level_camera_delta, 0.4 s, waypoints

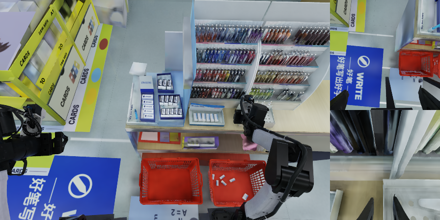R 390 824 463, 4 61 79, 100 -2 -4, 24. L -375 564 207, -2 87 49, 100 -1 5, 92. Camera 871, 0 87 50, 100 0 0

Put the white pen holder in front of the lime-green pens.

R493447496512498496501 L500500500
